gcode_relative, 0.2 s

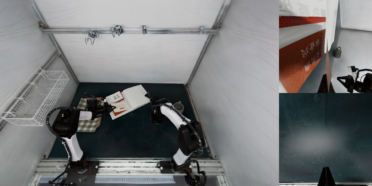R 270 -193 104, -1 1 -100, 0 -100 -1, 0. L 418 146 76, 43 -83 -36, 21 -30 93, 0. Camera -106 -63 915, 63 0 -78, 0 -100 0

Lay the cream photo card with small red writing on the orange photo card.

T1 G91 G1 X0.3 Y-1.0 Z-0.3 A0.1 B0.0 C0.0 S0.0
T2 G91 G1 X0.1 Y0.0 Z1.3 A0.0 B0.0 C0.0 S0.0
